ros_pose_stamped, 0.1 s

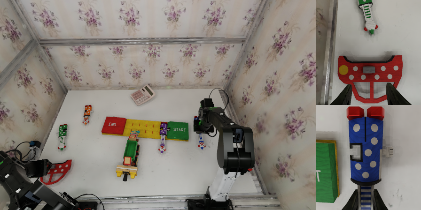R 374 -314 51, 21 0 -98, -7 -100 -2, 22. L 169 455 100, 50 3 -87, 4 -100 -1, 52. Camera -126 -59 878, 65 -2 -76, -2 -100 1
right_pose: {position: {x: 0.3738, y: -0.3138, z: 0.0506}, orientation: {x: -0.994, y: 0.035, z: -0.108, w: 0.006}}
right_gripper: {position: 0.0220}
left_pose: {position: {x: 0.1687, y: 0.4550, z: 0.1003}, orientation: {x: -0.966, y: -0.018, z: -0.259, w: 0.010}}
left_gripper: {position: 0.0516}

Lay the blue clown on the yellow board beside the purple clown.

right_pose: {position: {x: 0.3712, y: -0.2744, z: 0.0656}, orientation: {x: -0.990, y: 0.052, z: -0.129, w: -0.004}}
right_gripper: {position: 0.0000}
left_pose: {position: {x: 0.1686, y: 0.4550, z: 0.1001}, orientation: {x: -0.966, y: -0.017, z: -0.258, w: 0.011}}
left_gripper: {position: 0.0522}
